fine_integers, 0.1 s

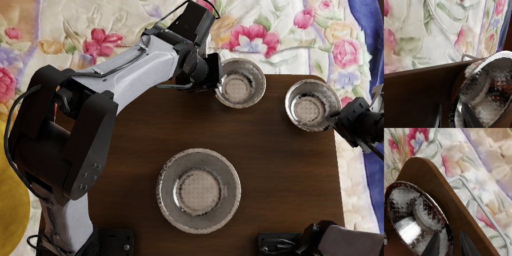R 275 -310 38, 38 27 -88, -58 -68 -45, 26. L 367 -36 34, 11 -45 -89, 0 -89 45, 27. Camera 55 4 719, 28 1 -96, 2 -100 -1
27536,-30952,3755,-25330,9736,-3696,2648,36705,-3556,3410,26726,367,1509,2653

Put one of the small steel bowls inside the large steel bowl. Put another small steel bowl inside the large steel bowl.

27536,-30952,3755,-25330,9736,-3696,2280,36695,-3530,3381,26738,371,1509,2227
